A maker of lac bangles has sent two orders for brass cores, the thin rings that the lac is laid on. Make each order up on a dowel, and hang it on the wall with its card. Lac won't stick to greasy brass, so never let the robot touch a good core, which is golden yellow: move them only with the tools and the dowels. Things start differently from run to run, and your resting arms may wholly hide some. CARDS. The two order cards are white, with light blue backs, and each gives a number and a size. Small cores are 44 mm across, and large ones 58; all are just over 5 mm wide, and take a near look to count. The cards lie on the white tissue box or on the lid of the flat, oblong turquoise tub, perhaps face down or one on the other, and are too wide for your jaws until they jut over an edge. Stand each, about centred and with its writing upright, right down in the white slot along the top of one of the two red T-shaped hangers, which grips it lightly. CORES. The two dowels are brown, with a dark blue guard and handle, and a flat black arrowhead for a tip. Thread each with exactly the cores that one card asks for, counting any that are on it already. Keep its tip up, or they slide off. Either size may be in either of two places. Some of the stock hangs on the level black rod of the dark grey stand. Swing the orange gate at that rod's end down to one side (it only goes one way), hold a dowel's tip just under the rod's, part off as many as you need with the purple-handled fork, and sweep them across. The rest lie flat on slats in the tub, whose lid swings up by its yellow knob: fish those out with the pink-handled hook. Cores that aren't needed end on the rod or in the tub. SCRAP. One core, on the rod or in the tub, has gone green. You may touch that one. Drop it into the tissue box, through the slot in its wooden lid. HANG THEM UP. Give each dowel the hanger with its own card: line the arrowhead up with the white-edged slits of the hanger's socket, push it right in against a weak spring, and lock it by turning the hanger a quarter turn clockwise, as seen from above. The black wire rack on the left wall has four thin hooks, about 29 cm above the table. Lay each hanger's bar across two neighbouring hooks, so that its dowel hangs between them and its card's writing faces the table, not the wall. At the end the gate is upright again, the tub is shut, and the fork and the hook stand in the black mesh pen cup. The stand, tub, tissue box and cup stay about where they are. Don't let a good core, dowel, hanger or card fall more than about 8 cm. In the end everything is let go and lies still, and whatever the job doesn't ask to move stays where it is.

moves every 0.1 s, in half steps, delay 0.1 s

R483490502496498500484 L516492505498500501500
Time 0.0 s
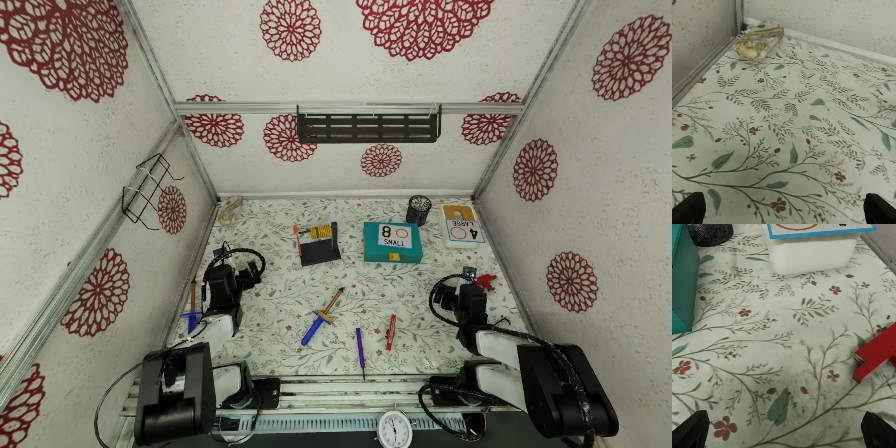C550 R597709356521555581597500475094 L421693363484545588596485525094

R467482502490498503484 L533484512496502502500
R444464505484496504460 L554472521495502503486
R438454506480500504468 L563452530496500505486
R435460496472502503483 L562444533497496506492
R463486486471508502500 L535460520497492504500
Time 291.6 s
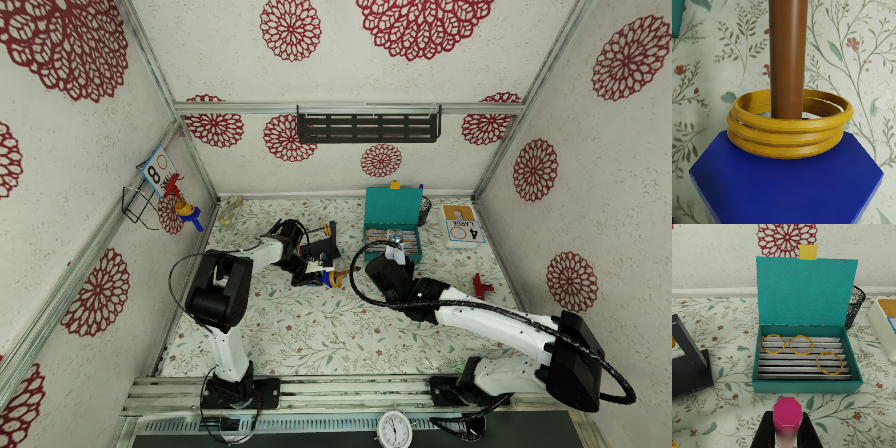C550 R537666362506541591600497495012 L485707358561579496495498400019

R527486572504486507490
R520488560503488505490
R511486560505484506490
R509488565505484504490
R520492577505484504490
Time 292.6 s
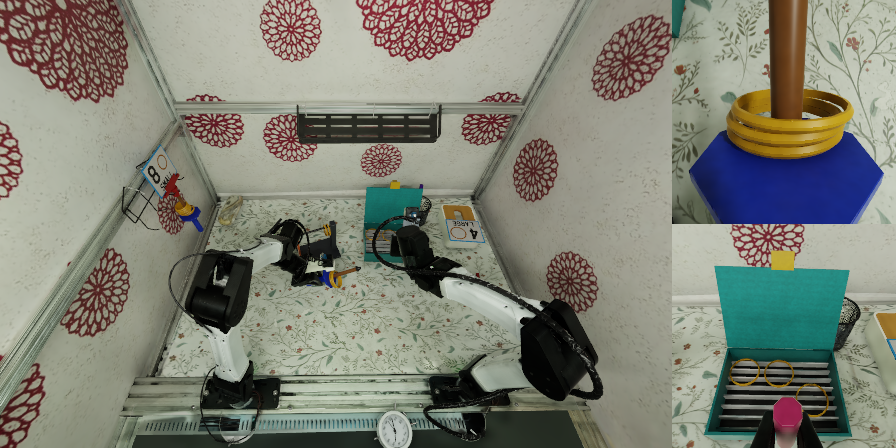C550 R553671385506544590600498495012 L485707358561579496495498400019

R506462571513484507490
R508456575515484508490
R520458589515486508490
R516462573514486506490
R510466571514486504490
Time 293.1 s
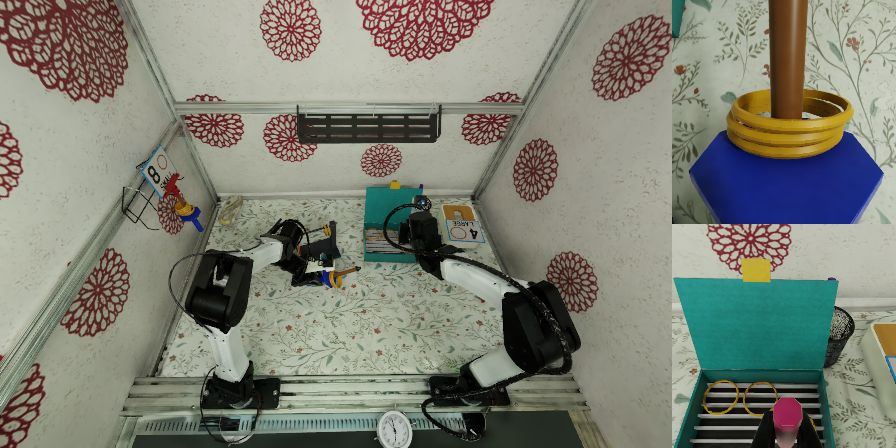C550 R561673398506545589600499494012 L485707358561579496495498400019

R512470575514484504490
R517470579515486503490
R516492569515488503490
R503508553515486503490
R491498539515486503490
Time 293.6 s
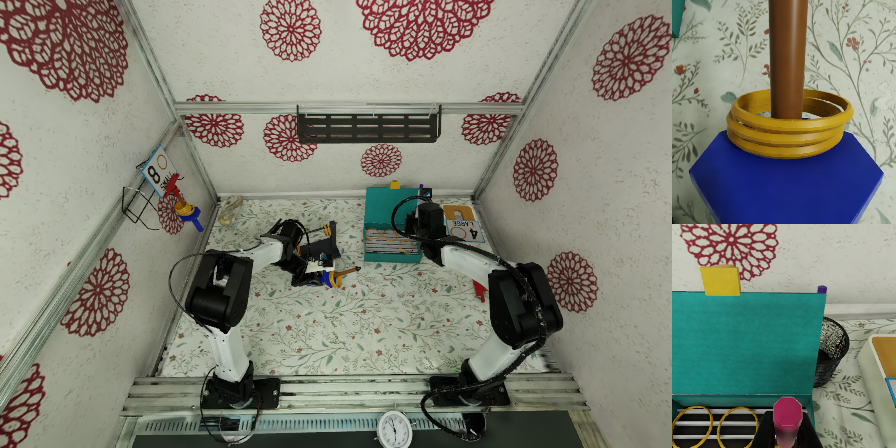C550 R567678409505545589600499495012 L485707358561579496495498400019

R489502526515486503490
R489504517513488502490
R491502514513490502490
R493498513510490502490
R495486512510492502490
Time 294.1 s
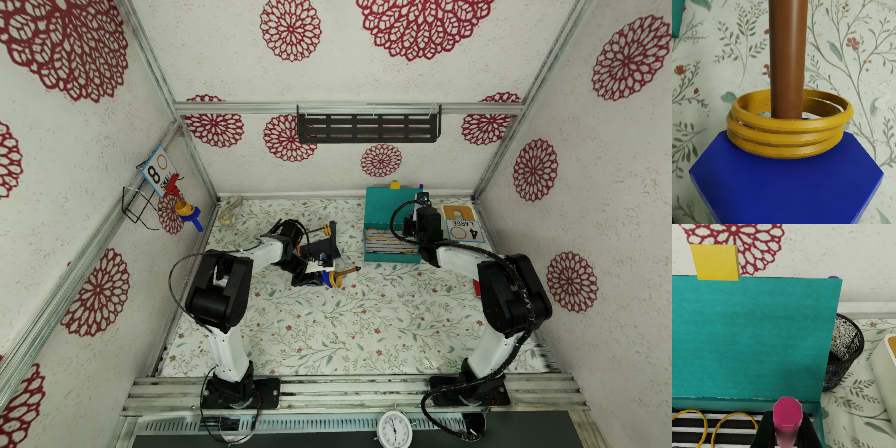C550 R567684411503544590600500497012 L485707358561579496495498400019

R493476513510492502490
R495478512510492502490
R495480512510492502490
R495480512510492502490
R496490509507492501490
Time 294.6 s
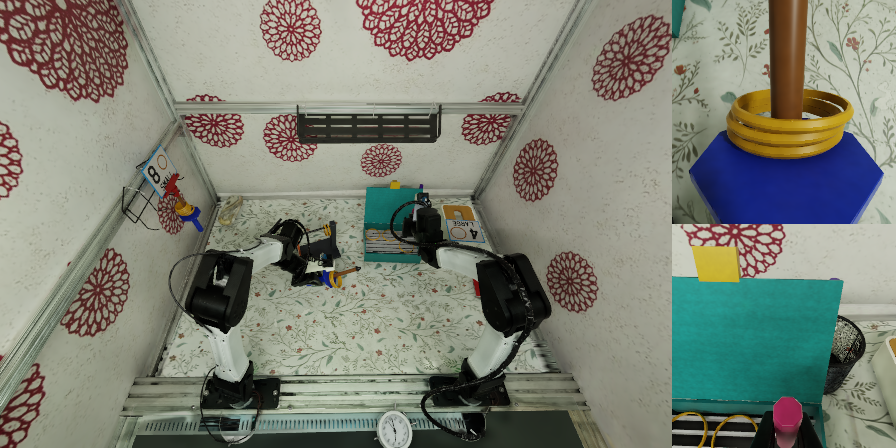C550 R566683412502542591600500498012 L485707358561579496495498400019

R497502506504494500490
R496518502
R497528499
R497528499
R498522501
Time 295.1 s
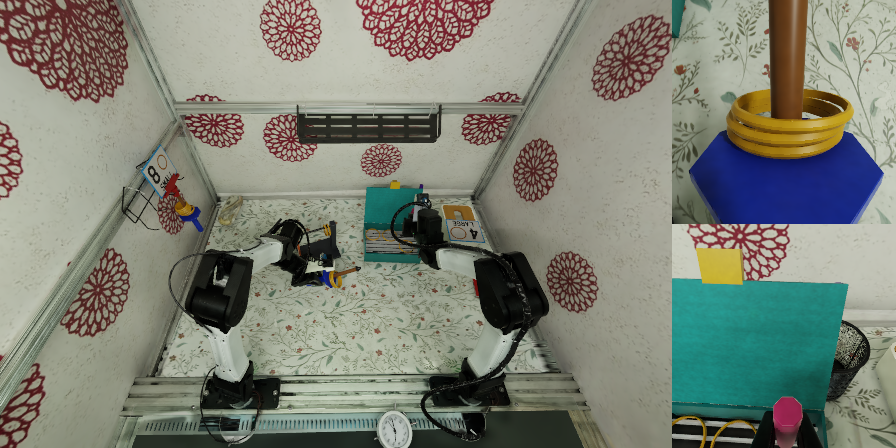C550 R566686413500540592600500500012 L485707358561579496495498400019

R498510501
R498510501
R498512501
R498518501
R500516500
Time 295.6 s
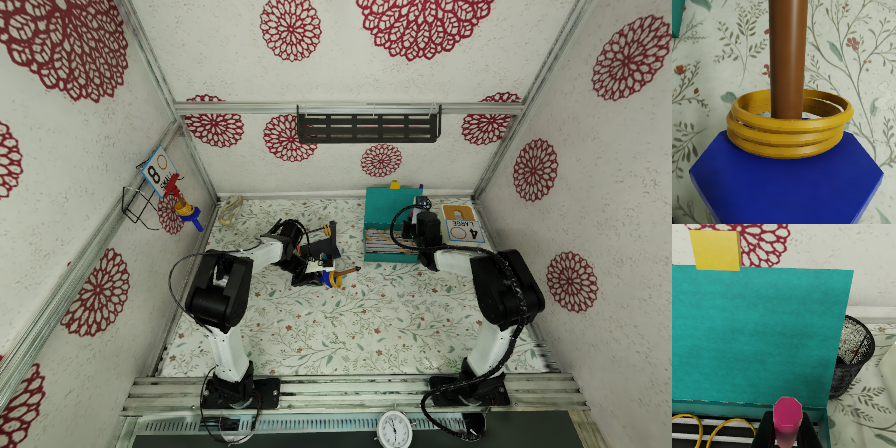C550 R566687413500539592600501500012 L485707358561579496495498400019

R499510498
hold
hold
hold
hold
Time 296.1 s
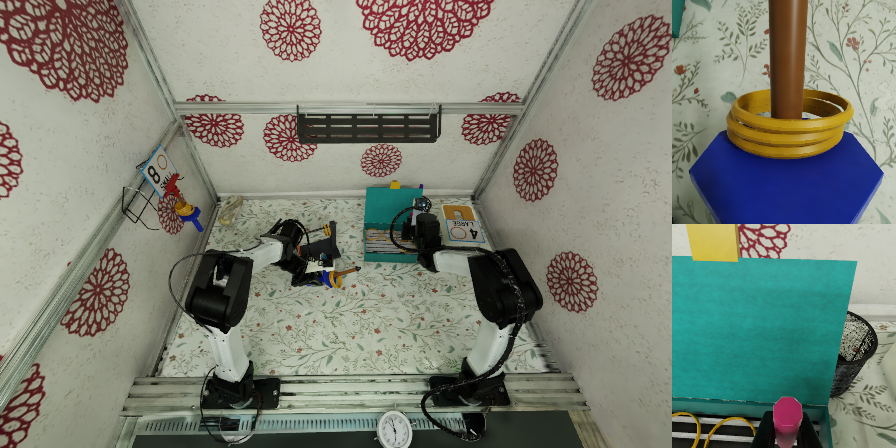C550 R566689413500539592600501500012 L485707358561579496495498400019

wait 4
R496500502
R492502502
R483502502
R472502503
R469502505
R464504505
R469504505
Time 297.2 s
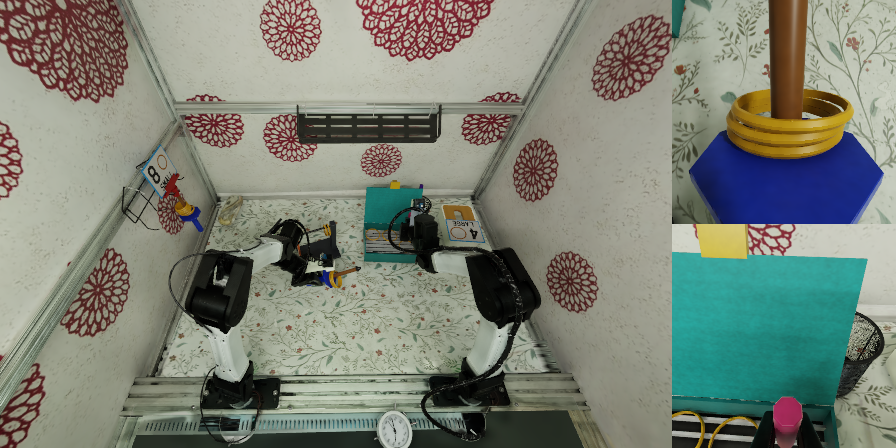C550 R564689413499538592600500501012 L485707358561579496495498400019

R478504505
R486506503
R490504503496502505490
R490500503496502505490
R489494501496502505490
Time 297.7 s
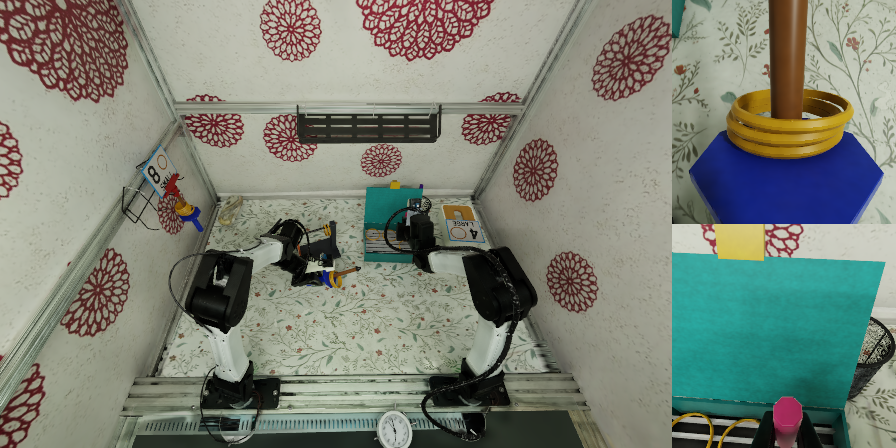C550 R562689413499538593600500502012 L485707358561579496495498400019

R489480501
R489466501
R491454500
R490440498
R492428497
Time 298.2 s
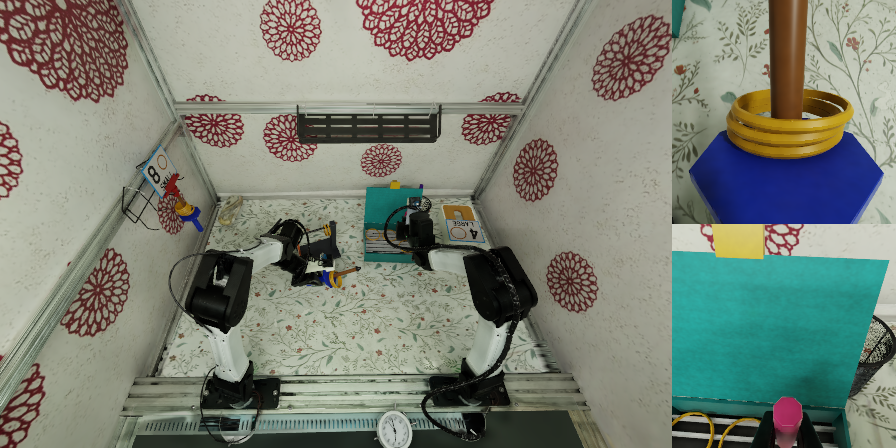C550 R562689414499541591600499501012 L485707358561579496495498400019

R490416498505502504490
R490406498505502504490
R492402497505502504490
R492390497505502504490
R493382495505502504490
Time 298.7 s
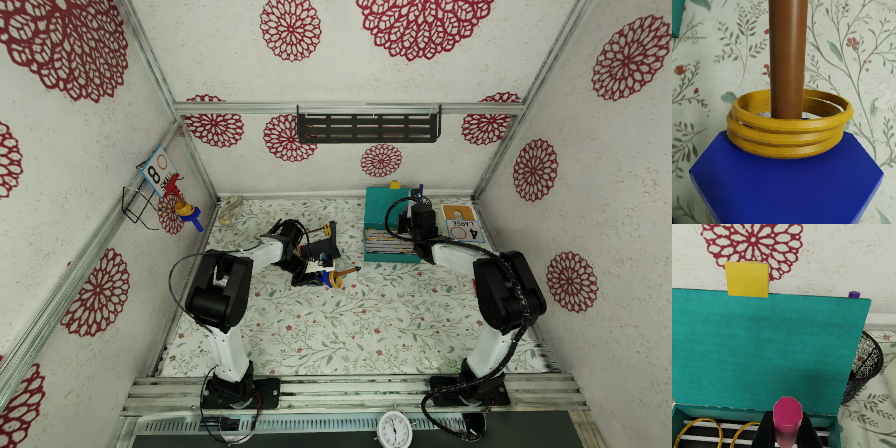C550 R561678414499541591600499501012 L485707358561579496495498400019

R485382481
R481386467
R468404444
R461418430
R464434427502504504490
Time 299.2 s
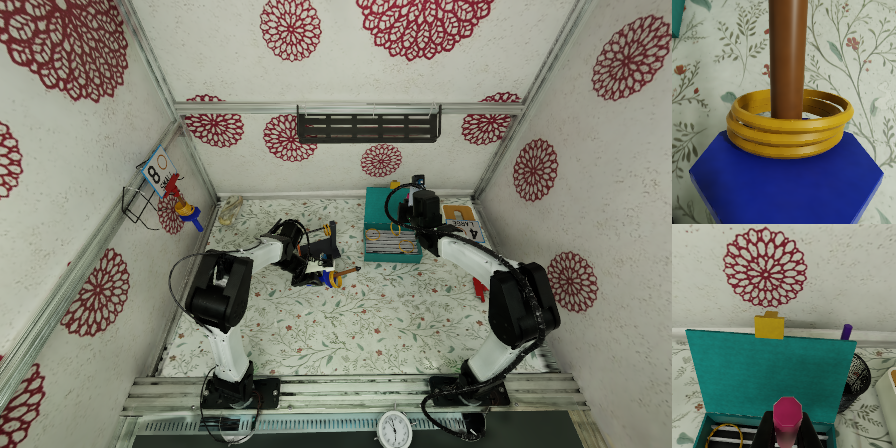C550 R557664411497540592600500503012 L485707358561579496495498400019

R466446423502506504490
R472460417499510503490
R470468414496510502490
R482472431499510503490
R484470431499510503490
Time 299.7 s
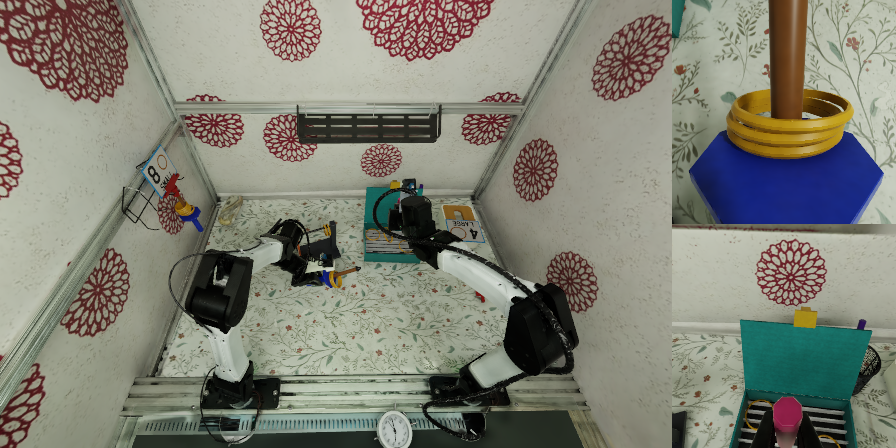C550 R545656396495540592600500506012 L485707358561579496495498400019

R484472427499512503490
R477468417499512503490
R483470430501510502490
R489470431501512502490
R490470429501512502490
